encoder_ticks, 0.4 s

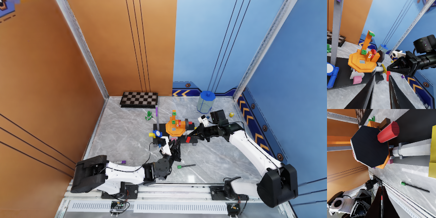R joints 18 75 58 -41 -43 44, 261 -102 195, 17 77 -62, -13 -60 -79, 2. L joints -79 78 29 47 -53 -32, 199 -8 224, 90 -43 -2, -36 -78 51, 29. Camera -131 52 897, 64 1 -77, 1 -100 -1
2247,2902,2712,1587,1555,2545,2,1145,2937,2379,2579,1444,1680,29

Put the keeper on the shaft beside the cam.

2244,2891,2710,1628,1529,2537,0,1127,3094,2372,2768,1496,1691,30
